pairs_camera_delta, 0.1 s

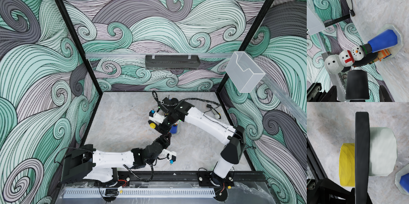R 39 170 752, -42 60 68, 46 -51 73, 7. L 77 208 745, 56 -42 72, -43 60 68, 56. Camera 869, 0 -66 -75

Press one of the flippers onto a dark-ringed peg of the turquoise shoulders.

R: position x=+0 y=-1 z=-1 rotation rx=+0.2 ry=-0.1 rz=+0.1 grip=-7 | L: position x=+1 y=+0 z=+0 rotation rx=+0.1 ry=+0.1 rz=+0.1 grip=-1
